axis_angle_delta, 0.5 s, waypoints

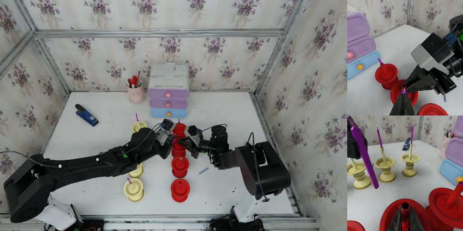R 329 -95 105, 36 90 -25, 93 -37 -1, 11. L 298 -58 187, 65 -66 -39, -71 -70 0, 3. Camera -139 -54 861, 63 -1 -77, -1 -100 1

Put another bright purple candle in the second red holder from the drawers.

right gripper: 0.5
left position: 1.7 -1.5 -0.1; rotation: -0.48 -0.19 -0.86 0.6; gripper: 0.0
